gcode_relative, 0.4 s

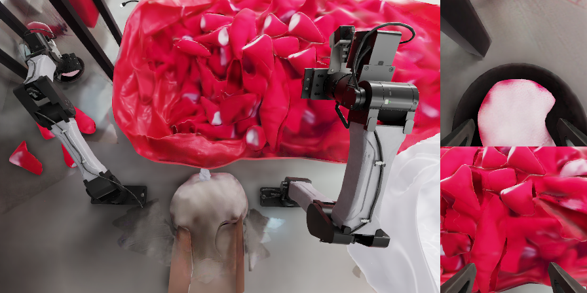R 249 -318 373, 69 -1 -73, 0 -100 0, 80. L 555 633 36, 51 32 -79, 47 -88 -6, 92. Camera -102 -75 854, 33 2 -94, 2 -100 -1

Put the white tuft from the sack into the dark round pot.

T1 G91 G1 X0.0 Y0.0 Z0.0 A0.0 B0.0 C0.0 S81.2
T2 G91 G1 X-57.0 Y-28.9 Z64.3 A-0.7 B-0.3 C-1.4 S92.0
